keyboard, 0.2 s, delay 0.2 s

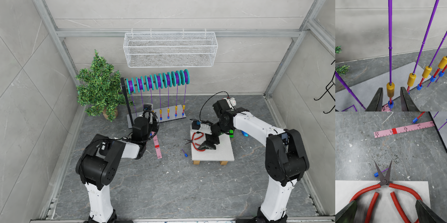R 151 793 477, -62 79 0, 1 1 100, 83. L -76 758 606, 22 21 95, 97 0 -23, 28. Camera 895, 0 77 64, 100 0 0

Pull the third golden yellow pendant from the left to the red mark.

L> d1 f2 s1
